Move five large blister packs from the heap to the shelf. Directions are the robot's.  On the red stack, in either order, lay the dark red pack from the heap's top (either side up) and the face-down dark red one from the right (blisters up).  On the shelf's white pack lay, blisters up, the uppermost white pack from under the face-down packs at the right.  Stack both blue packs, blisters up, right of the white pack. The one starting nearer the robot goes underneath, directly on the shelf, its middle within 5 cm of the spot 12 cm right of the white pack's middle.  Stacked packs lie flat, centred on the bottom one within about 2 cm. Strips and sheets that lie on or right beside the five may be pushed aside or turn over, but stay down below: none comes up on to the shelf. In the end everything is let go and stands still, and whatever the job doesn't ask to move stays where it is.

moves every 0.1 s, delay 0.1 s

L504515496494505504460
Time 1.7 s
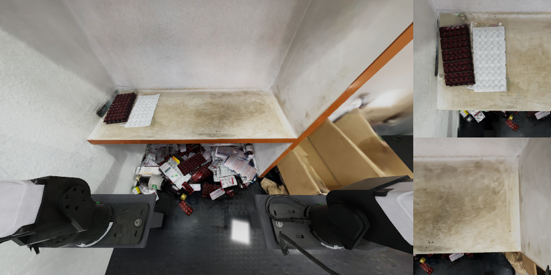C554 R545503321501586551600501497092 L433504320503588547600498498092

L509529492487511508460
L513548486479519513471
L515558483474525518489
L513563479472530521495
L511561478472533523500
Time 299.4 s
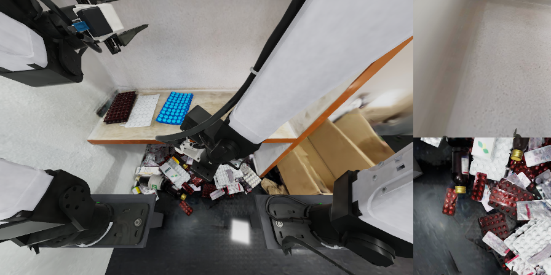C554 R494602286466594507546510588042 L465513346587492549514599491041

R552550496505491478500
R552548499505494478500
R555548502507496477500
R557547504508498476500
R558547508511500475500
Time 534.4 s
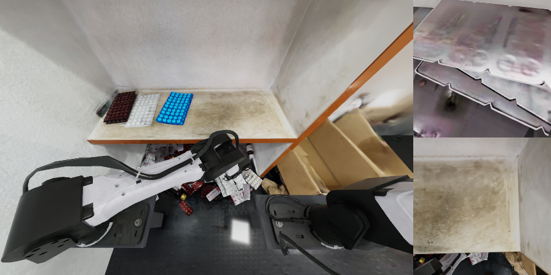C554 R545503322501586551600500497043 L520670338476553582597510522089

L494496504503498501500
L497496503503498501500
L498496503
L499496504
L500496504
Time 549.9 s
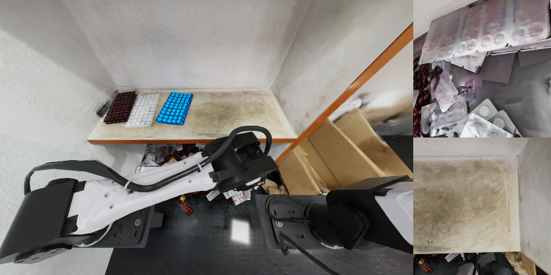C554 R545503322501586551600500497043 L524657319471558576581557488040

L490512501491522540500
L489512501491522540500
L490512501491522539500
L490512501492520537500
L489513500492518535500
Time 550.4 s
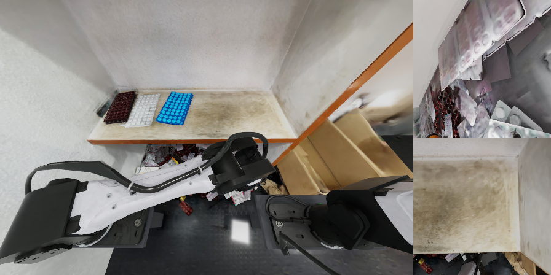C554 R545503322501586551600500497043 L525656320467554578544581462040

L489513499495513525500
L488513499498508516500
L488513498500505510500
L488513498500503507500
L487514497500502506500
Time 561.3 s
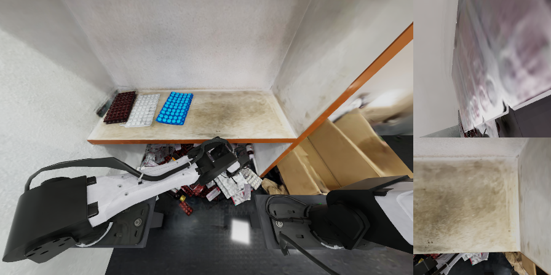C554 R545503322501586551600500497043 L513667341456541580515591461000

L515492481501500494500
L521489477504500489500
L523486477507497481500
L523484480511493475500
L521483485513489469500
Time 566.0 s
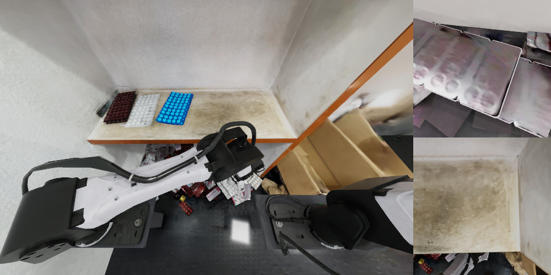C554 R545503322501586551600500497043 L533659334485554583599504515089

L489518514498505509500
L489518512498504507500
L489518511498503506500
L488518511498502506500
L489517509498502505500
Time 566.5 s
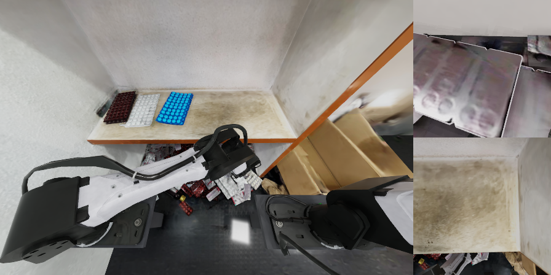C554 R545503322501586551600500497043 L532661339486552584599510511089

L489517507498501504500
L488518506498500503500
L488518505498500503500
L487517504498500503500
L487515502498500503500
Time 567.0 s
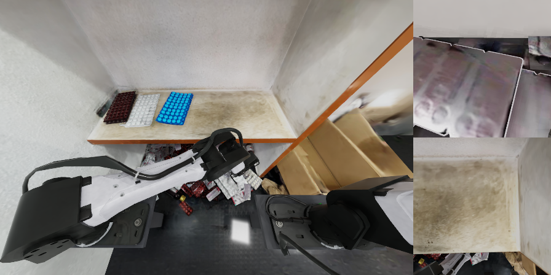C554 R545503322501586551600500497043 L532663342486551585599511510089

L488513502498500503500
L489512502498500503500
L489512502498500503500
L489512502498500503500
L489511501498500502500
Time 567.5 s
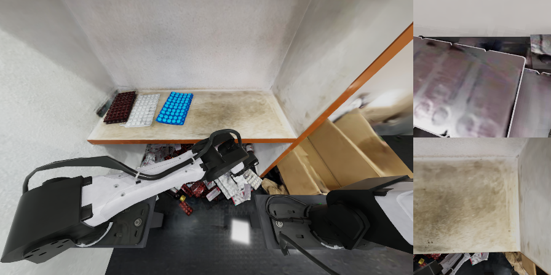C554 R545503322501586551600500497043 L531665342485551585599512510089

L494507500
L500502500
L502500500
hold
hold
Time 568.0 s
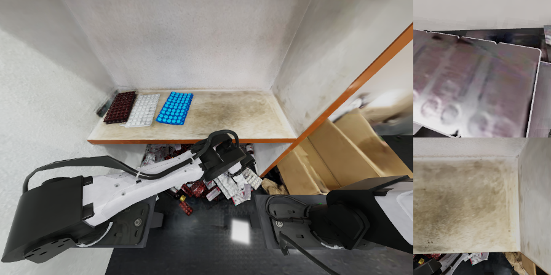C554 R545503322501586551600500497043 L529667342484552584599514510089

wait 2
L496500499500498500500
L493500498501496500500
L489500497501495501500
L487500497502494500500
L486499497503494500500
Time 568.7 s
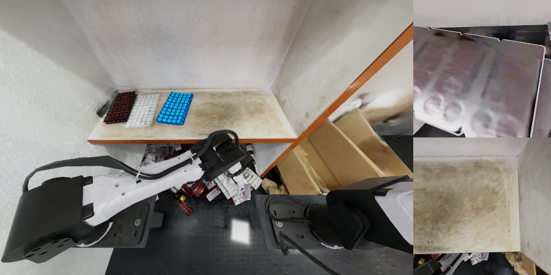C554 R545503322501586551600500497043 L528667342483553583598514511089

L484499495503494501500
L482499494502495501500
L483498493502495501500
L486495495502496500500
L489494495501497501500
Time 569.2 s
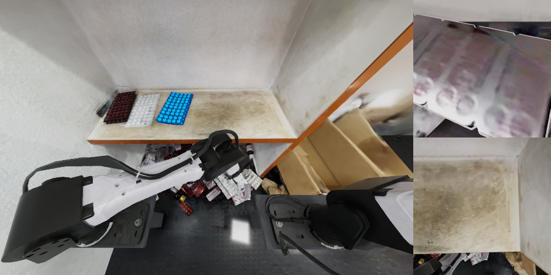C554 R545503322501586551600500497043 L523669340479551583598514516089

L490494494
L494491496500498499500
L496490497
L497490498
L500490499
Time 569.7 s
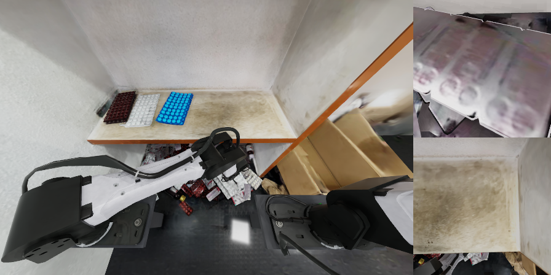C554 R545503322501586551600500497043 L517670337476551583597516518089

L501490499
L500490499499500497500
L501490500
L504490501
L507489503
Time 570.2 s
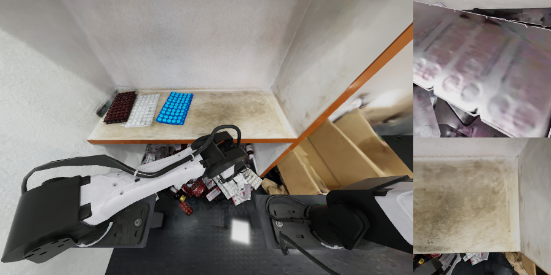C554 R545503322501586551600500497043 L514670335476552582597516518089

L508489504
L508489504
L508489505
L508490505
L507491505
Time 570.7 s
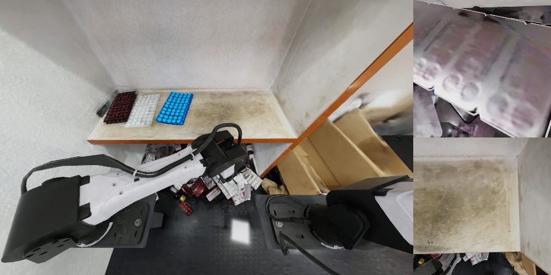C554 R545503322501586551600500497043 L514669335477553582597516517089

L504494503
L500498501
L498500500
L498501500
L498501499
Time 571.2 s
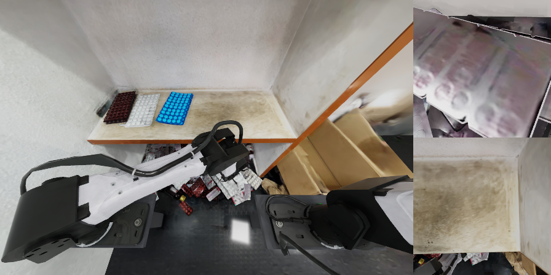C554 R545503322501586551600500497043 L516667336478553582598513518089

hold
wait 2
L503493494500499499500
L507485487500498498500
L515479483501497495500
L525475481503497492500
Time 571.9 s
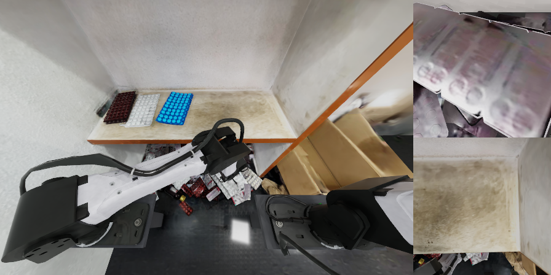C554 R545503322501586551600500497043 L514666334475554580597516520089

L528477481504497490500
L523481482505497491500
L517486485505497492500
L512491489504498494500
L512491491504498495500
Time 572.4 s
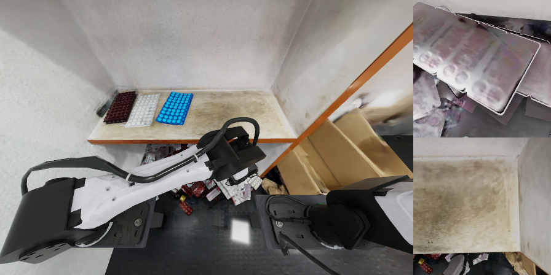C554 R545503322501586551600500497043 L521659327476554580597509523089

L513490493504499496500
L516489493504499495500
L520488494504500494500
L521488495505500494500
L521487496505500494500
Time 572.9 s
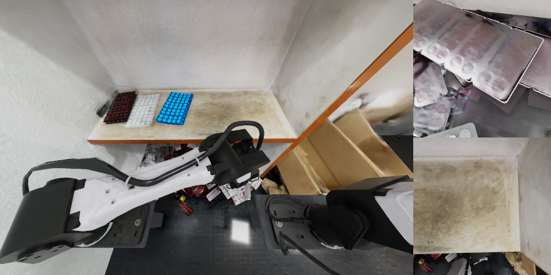C554 R545503322501586551600500497043 L521659324474554580596508526089

L520488496504500495500
L517490498504500495500
L516491500503501495500
L515492500503501496500
L513492500502501498500
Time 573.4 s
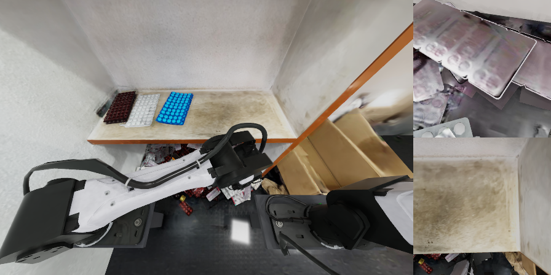C554 R545503322501586551600500497043 L523657323475553581596505527089

L513493500502501498500
L512494500502501498500
L508495500
L504497500
hold
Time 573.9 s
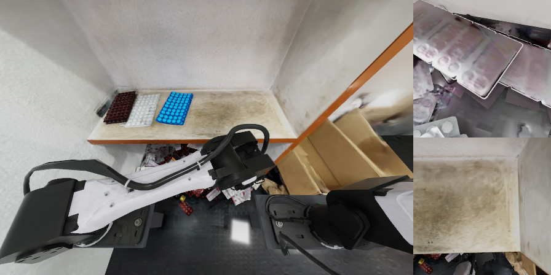C554 R545503322501586551600500497043 L526656323477552582596502526089

hold
hold
hold
L499501501498504507494
L499502502497508513494
L499503503494514523488
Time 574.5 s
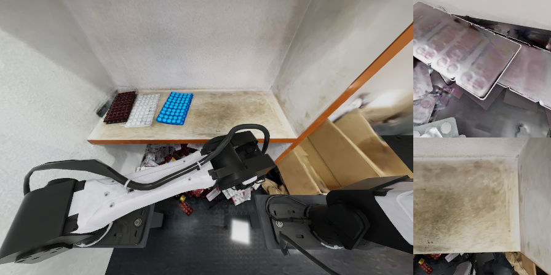C554 R545503322501586551600500497043 L527655323477552582597504525085

L498504504493518531488
L496506505491520536488
L493508505491521539488
L489512504490521541488
L486515503490521542488
